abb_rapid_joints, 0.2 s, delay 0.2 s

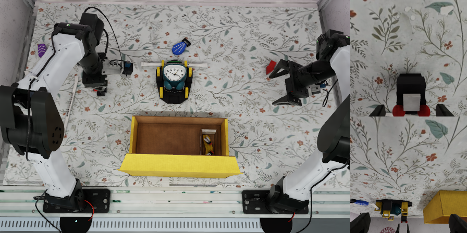R joints -15 112 88 -76 -30 72, 340 -309 101, 0 52 -86, -100 0 0, 91. L joints -9 116 93 -68 0 77, 375 247 80, 0 -1 -100, -100 -8 0, 51. Camera -6 11 867, 31 -1 -95, 1 -100 1
T_ROB_R: MoveAbsJ [-15.3,112.0,88.0,-75.9,-30.3,72.4], vmax, fine, tool0;
T_ROB_R: g_MoveTo 90.6;
T_ROB_L: MoveAbsJ [-8.7,115.8,93.1,-68.3,0.4,76.8], vmax, fine, tool0;
T_ROB_L: g_MoveTo 51.0;

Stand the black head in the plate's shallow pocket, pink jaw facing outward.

T_ROB_R: g_MoveTo 91.0;
T_ROB_L: MoveAbsJ [-8.6,117.3,90.0,-64.5,0.4,76.9], vmax, fine, tool0;
T_ROB_L: g_MoveTo 50.4;
